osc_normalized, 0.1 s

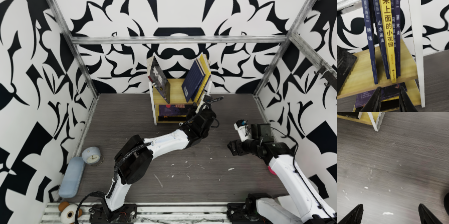R 265 -268 152, 54 15 -83, 27 -96 -1, 77. L 432 -82 249, 98 -5 -18, -10 -95 -29, 23. Camera -120 67 891, 62 -1 -78, -1 -100 0

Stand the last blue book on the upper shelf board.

[0.000, 0.000, 0.000, 0.000, 0.000, 0.000, -0.67, -0.011, 0.002, -0.002, 0.004, 0.001, -0.002, 0.50]
